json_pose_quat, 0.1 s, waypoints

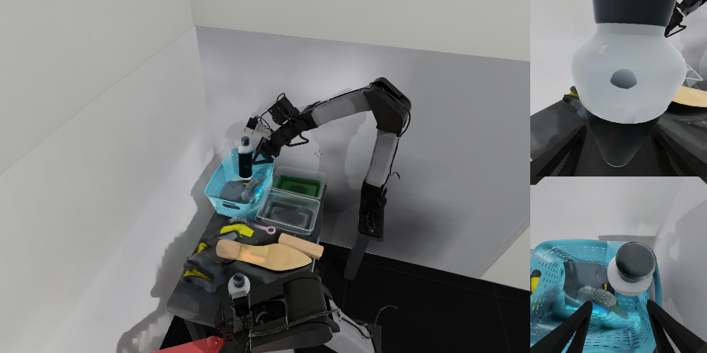R 422 -293 117, 69 14 -71, 10 -99 -10, 75. L 320 185 43, 49 -87 -9, -87 -49 2, 85. Camera 156 517 821, 20 -70 -69, -96 -28 0
{"right": {"position": [0.422, -0.293, 0.117], "rotation": [0.066, -0.924, -0.029, -0.375], "gripper": 0.075}, "left": {"position": [0.320, 0.185, 0.043], "rotation": [0.348, 0.640, -0.367, 0.579], "gripper": 0.085}}

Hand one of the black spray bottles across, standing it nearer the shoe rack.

{"right": {"position": [0.454, -0.295, 0.112], "rotation": [0.064, -0.920, -0.033, -0.385], "gripper": 0.076}, "left": {"position": [0.319, 0.190, 0.053], "rotation": [0.348, 0.643, -0.364, 0.577], "gripper": 0.086}}
